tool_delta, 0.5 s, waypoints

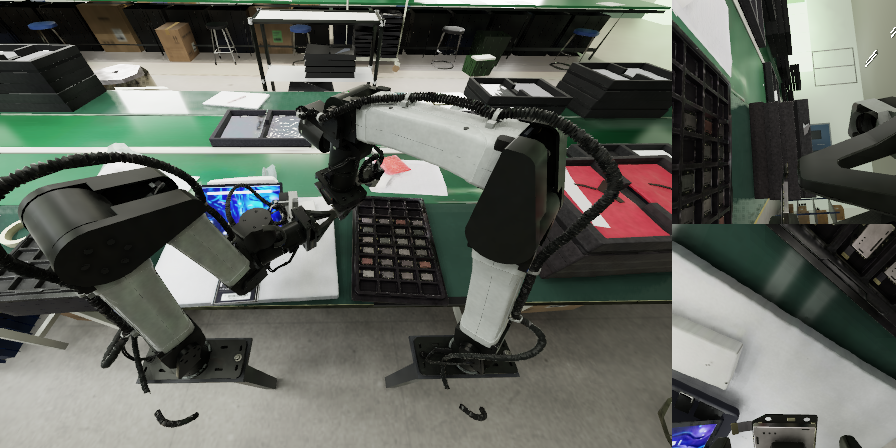R 7 408 366, -8 99 9, 57 12 -81, 47. L -5 425 358, 82 2 58, 7 -99 -7, 1. Camera 558, 1 79 62, 100 -1 0

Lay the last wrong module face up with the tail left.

R498499511497501499501 L500500500500500499499
